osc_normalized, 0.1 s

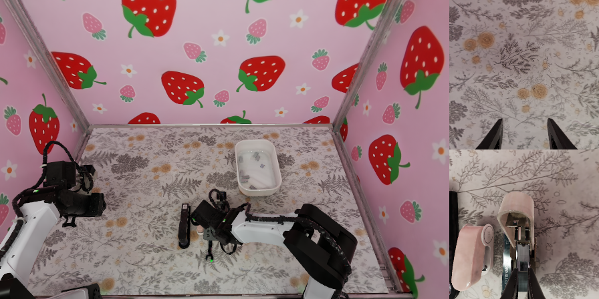R 241 -36 36, 43 12 -89, 2 -99 -13, 12. L 272 344 141, 41 0 -91, 0 -100 0, 49. Camera -121 -59 885, 64 0 -77, -1 -100 0

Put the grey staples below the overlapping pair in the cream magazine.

[0.002, -0.009, -0.002, -0.010, -0.007, -0.005, 0.80, 0.000, 0.000, 0.000, 0.000, 0.000, 0.000, -0.05]
